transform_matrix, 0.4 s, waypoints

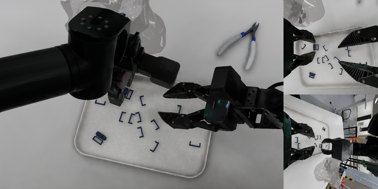R 442 7 70, 23 83 -50, 97 -26 0, 37. L 498 107 14, 1 3 -100, -94 34 0, 36. Camera 152 -6 852, 37 8 -92, 3 -100 -7
right matrix: 0.132 0.965 0.226 0.442 0.484 -0.262 0.835 0.007 0.865 -0.001 -0.502 0.070; gripper: 0.037
left matrix: -0.343 -0.939 0.011 0.498 -0.939 0.343 0.034 0.107 -0.036 0.002 -0.999 0.014; gripper: 0.036

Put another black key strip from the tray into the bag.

right matrix: 0.128 0.968 0.215 0.443 0.484 -0.250 0.839 0.013 0.866 -0.003 -0.501 0.067
left matrix: -0.346 -0.938 0.011 0.498 -0.937 0.346 0.034 0.106 -0.035 0.002 -0.999 0.012; gripper: 0.016
